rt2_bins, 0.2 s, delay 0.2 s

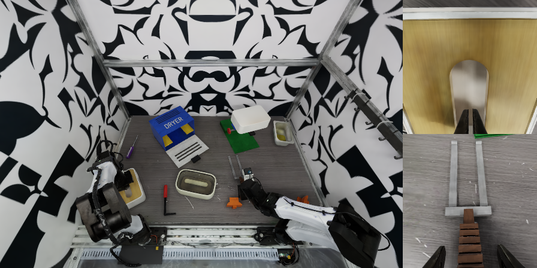R 224 -176 34, 69 9 -72, 15 -99 2, 60. L 206 422 61, 4 2 -100, 49 -87 1, 7. Camera -115 53 894, 62 -1 -78, 0 -100 0

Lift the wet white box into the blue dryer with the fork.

0 128 128 128 129 128 128 94 128 128 128 128 128 128 239
